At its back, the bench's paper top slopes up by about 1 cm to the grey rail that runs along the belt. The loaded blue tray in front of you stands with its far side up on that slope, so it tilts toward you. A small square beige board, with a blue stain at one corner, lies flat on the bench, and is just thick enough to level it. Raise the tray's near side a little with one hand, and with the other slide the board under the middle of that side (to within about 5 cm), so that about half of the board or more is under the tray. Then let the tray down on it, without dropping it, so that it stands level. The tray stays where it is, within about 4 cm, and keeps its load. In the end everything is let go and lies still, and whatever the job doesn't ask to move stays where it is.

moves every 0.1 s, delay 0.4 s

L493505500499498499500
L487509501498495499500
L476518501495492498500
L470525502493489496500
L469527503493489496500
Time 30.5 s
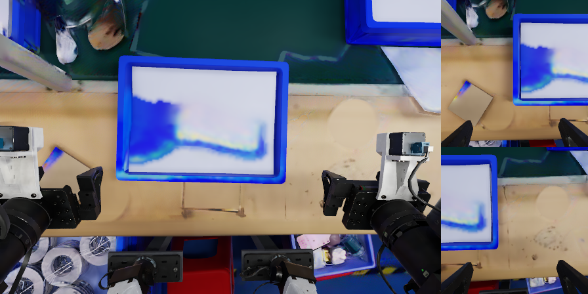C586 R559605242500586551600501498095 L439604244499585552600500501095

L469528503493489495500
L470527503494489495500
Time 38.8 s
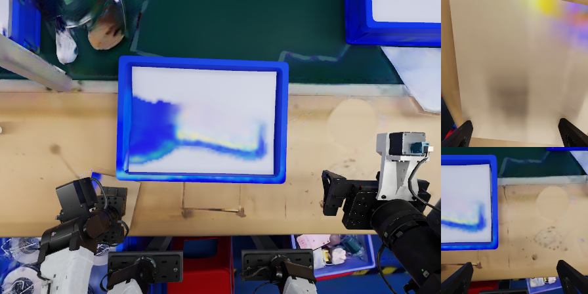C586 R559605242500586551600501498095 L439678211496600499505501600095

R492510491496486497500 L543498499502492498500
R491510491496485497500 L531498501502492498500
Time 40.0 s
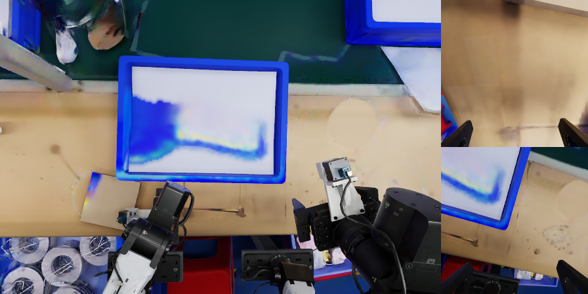C586 R548619230491592539595496530095 L471677210497600500504500600095

R476524478496483495500 L505488501
R476525478496484495500 L502484500
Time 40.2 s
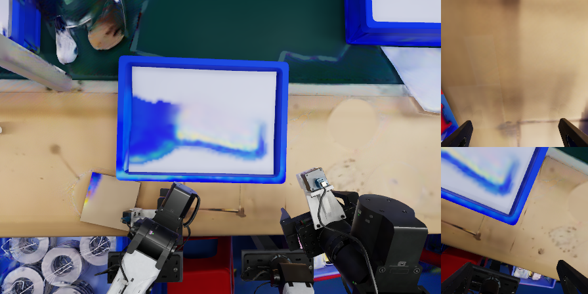C586 R543625225489593535591495542095 L473677210497600500504500600095

R476525479496485496500 L497473499500500499460
R476525479496486496500 L493463497499500499460
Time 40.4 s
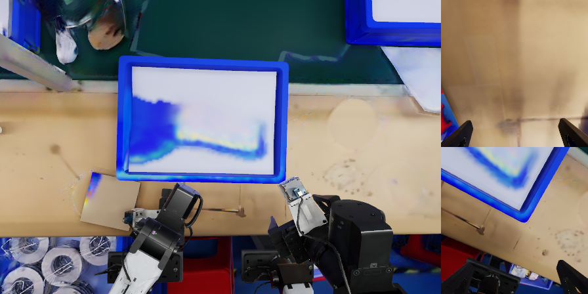C586 R538629221487594532586494551095 L474677210497600500505500600095

R476524480497487496500 L491457496498500500470
R475524481497488496500 L486456497497501500491
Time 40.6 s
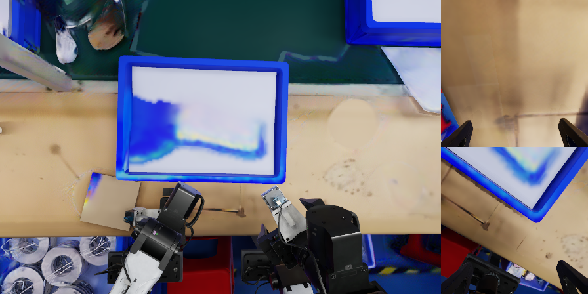C586 R534634217486595527579494561095 L475675211498600501505499600095

R475524482497489496500 L482459497495502501495
R474523483496489496500 L480459498495502501500
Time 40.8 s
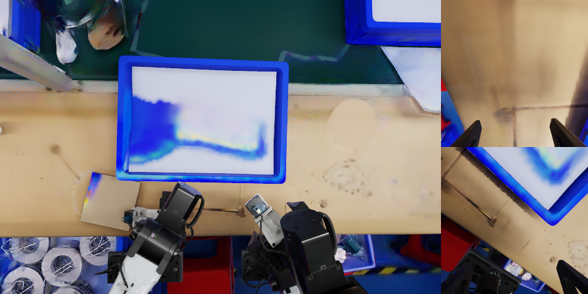C586 R529638213486596523572494569095 L475671212498600502503498600055

R484516489497494497500 L486472494496503501500
R482517490497493497500 L486480502495504501500
